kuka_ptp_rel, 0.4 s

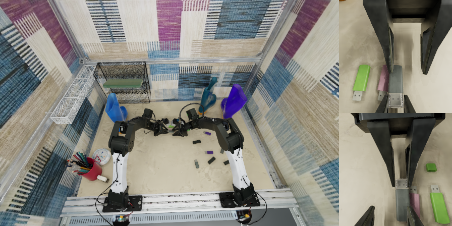R joints 23 133 89 -15 -51 -52, 418 17 32, -1 84 -54, 100 0 -2, 40. L joints -14 129 85 -24 49 64, 431 69 30, 5 -80 -60, -100 -5 -2, 17. Camera -120 53 896, 64 -1 -77, -3 -100 -1

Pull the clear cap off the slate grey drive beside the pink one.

R: PTP_REL {A1 -0.02, A2 -0.07, A3 0.02, A4 -0.07, A5 0.00, A6 -0.05}
R: GRIP(39.5)
L: PTP_REL {A1 -0.02, A2 0.01, A3 0.12, A4 -0.29, A5 -0.06, A6 0.12}
L: GRIP(1.8)
